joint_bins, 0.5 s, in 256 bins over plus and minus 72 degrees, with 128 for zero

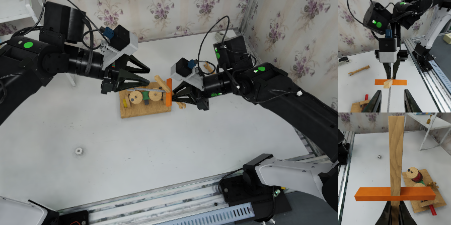R joints 17 63 51 -32 -48 -40, 235 -99 230, 24 85 -47, 97 -24 6, 10. L joints -34 89 90 -44 58 44, 233 -24 333, -15 -92 -37, -97 20 -10, 33. Camera -115 -8 712, 52 -12 -84, -21 -98 0

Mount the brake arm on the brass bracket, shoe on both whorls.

128 128 128 128 128 128 0 128 128 128 128 128 127 86
